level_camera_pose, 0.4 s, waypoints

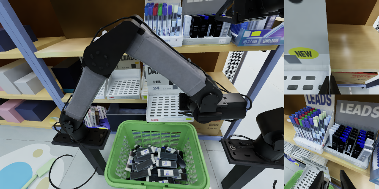R 209 45 375, -29 34 89, 95 1 31, 30. L 172 333 410, 12 39 91, 99 -5 -11, 3. Camera 405, -5 61 79, 100 8 0
R552511344471534589595501531030 L543583353512539591599495489003

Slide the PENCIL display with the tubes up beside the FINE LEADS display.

R553511344471534589595500531030 L545586348512546588598507483001
